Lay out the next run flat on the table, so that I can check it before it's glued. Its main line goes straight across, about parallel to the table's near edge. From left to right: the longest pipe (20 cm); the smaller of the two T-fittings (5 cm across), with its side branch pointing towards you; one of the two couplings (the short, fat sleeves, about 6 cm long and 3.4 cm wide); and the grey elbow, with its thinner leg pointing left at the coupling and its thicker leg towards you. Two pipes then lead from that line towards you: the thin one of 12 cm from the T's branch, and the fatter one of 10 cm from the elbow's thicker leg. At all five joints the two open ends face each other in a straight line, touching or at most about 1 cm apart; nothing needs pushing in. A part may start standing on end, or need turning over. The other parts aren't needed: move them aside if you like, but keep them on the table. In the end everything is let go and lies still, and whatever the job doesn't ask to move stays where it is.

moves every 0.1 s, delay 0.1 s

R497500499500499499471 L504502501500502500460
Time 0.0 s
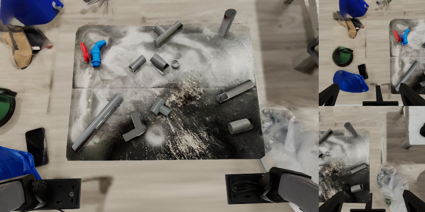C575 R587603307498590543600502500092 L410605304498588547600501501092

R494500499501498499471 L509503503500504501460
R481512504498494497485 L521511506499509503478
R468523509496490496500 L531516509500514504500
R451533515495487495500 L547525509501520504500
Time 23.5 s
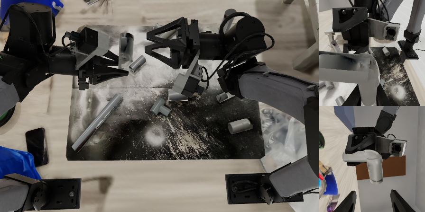C575 R496614315401490502510401505054 L486623304597526502503498400022

R501496499 L501496503
R501495499 L501496502
R501495499 L501496502
R501495499 L501496502
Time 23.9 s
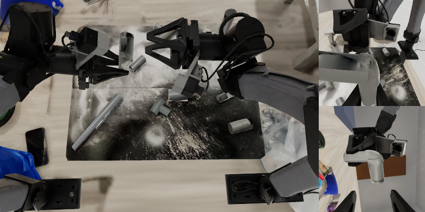C575 R496615315401490503510401505054 L486623304597525502502498400022

R501495499 L501496502
R501496499 L500496501
R501496499 L500496501
R501496499 L501497501
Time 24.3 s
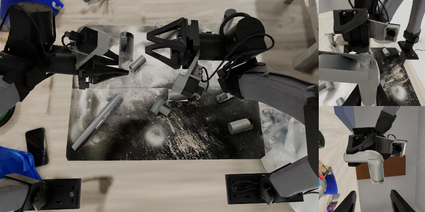C575 R496614315401490503510401504054 L486623304597525502502498400022

R501497499 L501496501
R501497499 L501497501
R501498499 L501497501
R501498499 L501497501
R500498499 L501497501
R499491501506501502500 L501497501
R497484504511501503500 L500497501
R490486504511501503500 L500497501
R483487505510501502500 L500497501
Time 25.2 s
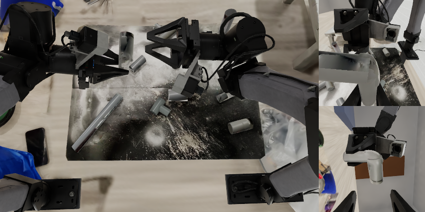C575 R496613315401489503511401501054 L486622304597525502502498400022

R475489504507501501500 L500497501
R468493503503501500500 L501497501
R469498505 L500498501
R472503507
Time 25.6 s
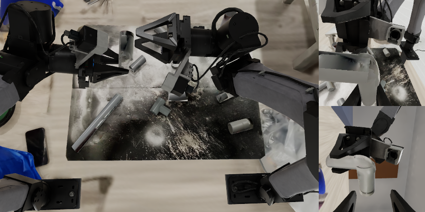C575 R490608314401486502514401491054 L486622305597525502502499400022

R479507509497501499500
R484507508497501499500
R489508508497500499500
R492507507
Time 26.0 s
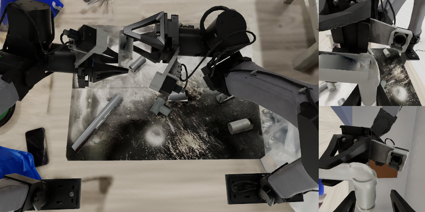C575 R485608315401486503514401491054 L486621305597524502503499400022

R494510504496499498500
R496514501494499498500
R496513501494499498500
R495513501494499499500
R495513501495499499500
R496513501495499499500
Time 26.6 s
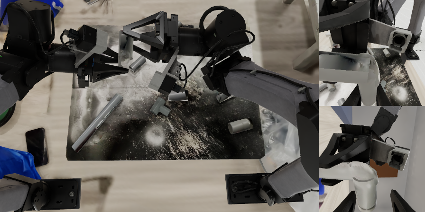C575 R485608315401486504514401492054 L486621305597524502503499400022

R495513501495499499500
R495512501495499499500
R495512501495499499500
R495512501495499499500
R495512500496498499500
R495512500496498499500
R495512500496498499500
R495512500496498499500
R495512500496498499500
R496510500496499499500
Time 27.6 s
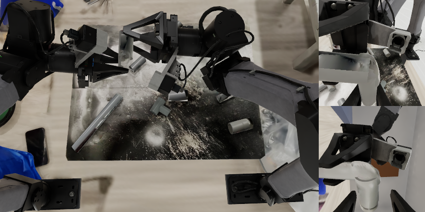C575 R485609316401487504513401494054 L486621305597524502503499400022

R498504499
hold
hold
hold
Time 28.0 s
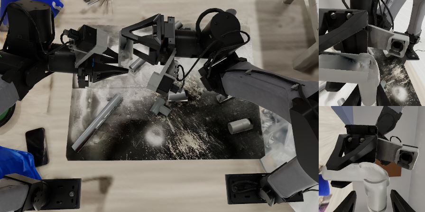C575 R484611316401488504512401497054 L486622305597525502503499400022

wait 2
R500499499501500500460 L501499500
R500497500501500500460
R500497500501500500464
R499499499500499500472 L500497501
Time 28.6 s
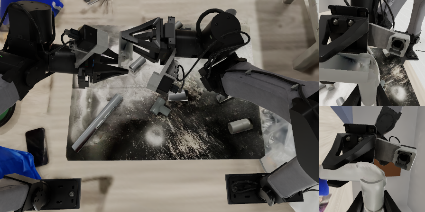C575 R484611316401487505513401496029 L486622305597525502503497400022

R500500499500499500472 L500497501
R500501499500499499472 L500498501
L500498501502500499514
L500498501502500499511
L500498501502500499510
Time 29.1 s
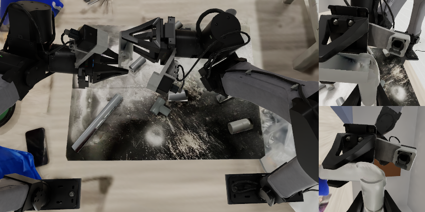C575 R484611316401487505513401496029 L486622305597525502503497400027

hold
L501498500
hold
hold
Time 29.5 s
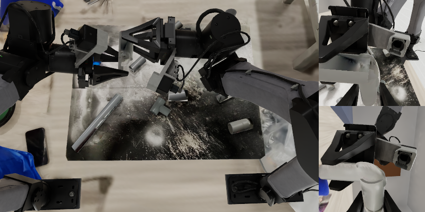C575 R484611316401487505513401496029 L486622305597525502503498400032

hold
R505493497502498500490 L498493500
R511486493505497501490 L496487499502500500500
R517486493504497501490 L489485499
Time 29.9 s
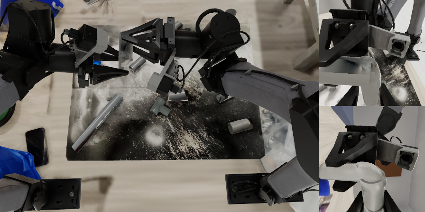C575 R484612315401488504512401497029 L486621305597525502503499400032

R522487494503498501490 L482485498
R526497493490497496490 L474491497499499502500
R526507491477496491490 L471497496496498504500
R527506491464497485490 L476505485489494513500
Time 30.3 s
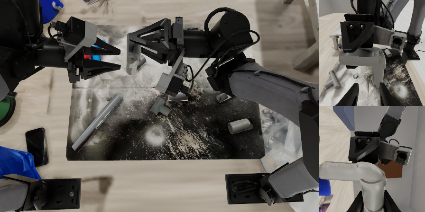C575 R489611314401490502510400500029 L481618307597525505505500400032

R527505492456499481490 L480513477482490521500
R529514493450505477490 L480527472476482531500
R530524496447510474490 L478535471473477538500
R531533494442514472490 L475547468470471542500
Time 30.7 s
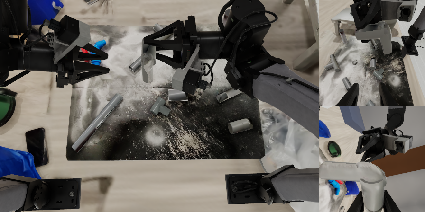C575 R496613312400509503493407536029 L475620304591541510516490402032

R533538492438517470490 L471557469468466545500
R535539488438521470490 L466558472471460545500
R537536485440524471490 L462558473474456546500
R538534483443529472490 L459562477479456546500
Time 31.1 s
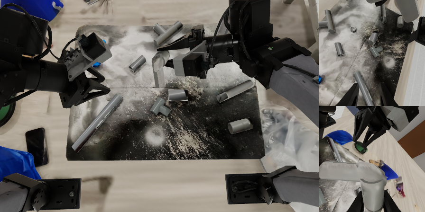C575 R504623311408539504481445581029 L472632296565575516546478414032

R538530483446532472490 L458565481483458547500
R536527483450536472490 L462558489491466539500
R533523483454538473490 L467550497497474532500
R534525483457542473490 L472533500501482523500
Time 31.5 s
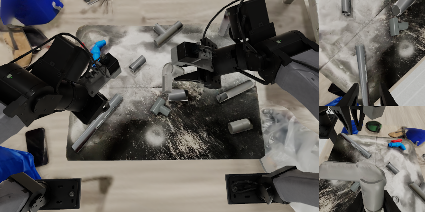C575 R514635307425566501499497600029 L467649290528594517576489436032

R535526483460545473490 L478520503503488516500
R536530482462548471490 L484511504503493510500
R538536481464551470490 L487509503502496508500
R539538482467554469490 L489509500500499506500
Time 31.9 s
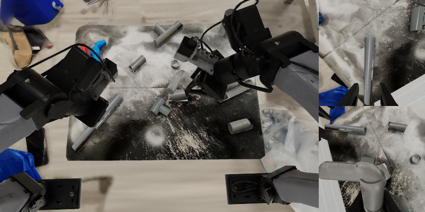C575 R523645302447585498543529586029 L463653290516597519583497444032

R539540482470556468490 L491509499499501504500
R539539484476558468490 L491509498499501504500
R540538485480559468490 L492509498499501505500
R537539490488552471490 L492509498499501505500
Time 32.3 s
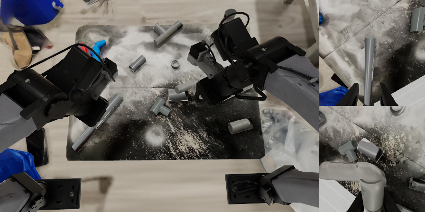C575 R532655297472596495585528544029 L463653290516597520583497445032

R533539496495545473490 L491508498499501505500
R525538498499531479490 L491508498499501505500
R518536502502520484490 L492508498499501505500
R509527507504511491490 L492508498499501505500
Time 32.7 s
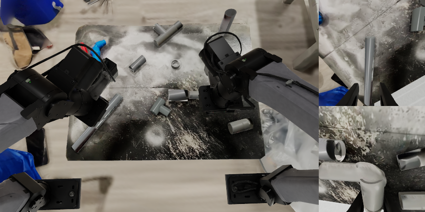C575 R540666292494599491600507507029 L463654290516597520583497445032

R501521509504507495490 L491508498499501505500
R493508514506504498490 L491508498499501505500
R489500517507503500490 L492508498499501505500
R492497515506503500490 L492507498499501505500
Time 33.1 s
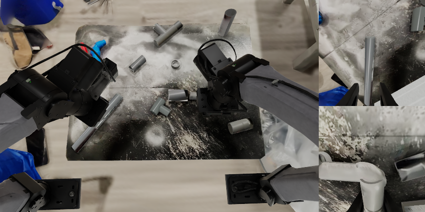C575 R540672293498600493600502502029 L463654290516597519583497445032

R495497515505503500490 L492507498499501505500
R500501508503502499490 L492507498499501504500
R505506501501502497490 L492507498499501504500
R505506501500502497490 L492507498499501505500
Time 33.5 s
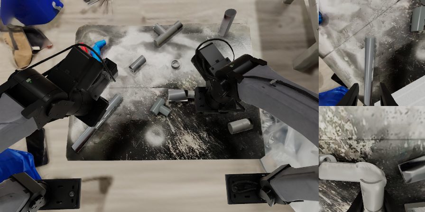C575 R539671294497600495600503501029 L463654290516597519583497445032

R505506501500502497490 L491507498500501505500
R504505501501502497490 L491507498500501505500
R504505502501502497490 L491507498500501505500
R504504502501502497490 L491507498500501505500
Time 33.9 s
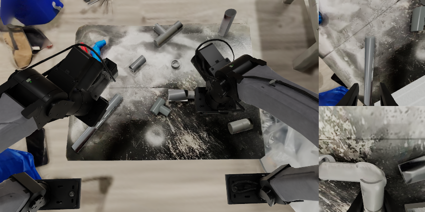C575 R539672294497600494600503501029 L463654290516597519583497445032

R504504502501501497490 L491507498500501505500
R504504502 L492506498500501504500
R504504502 L494504500500501503500
R504504502 L495502501
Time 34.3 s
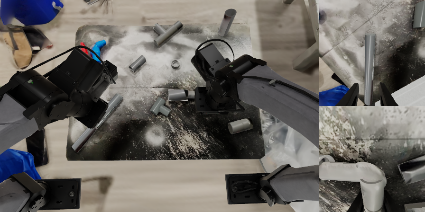C575 R539672294497600494600503501029 L463655289515597518583498444032

R504504502 L496501501
R503504501 L496501501
R502503501 L496501501
R501502500 L496501501
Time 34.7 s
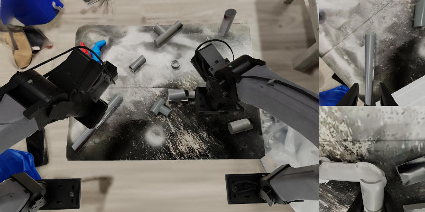C575 R540673294499600495600501500029 L462655289515597518582498443032

L496501501
L496501501
L497501501
L497500500
L498500500
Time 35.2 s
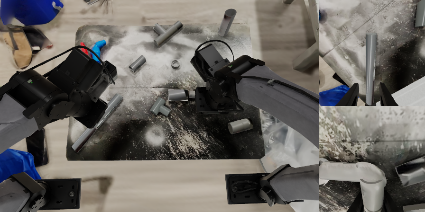C575 R540673294500600495600500500029 L462655289514597518582499443032

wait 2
R501502499499500500490
R501505499498500499490
R501505498
R501505499
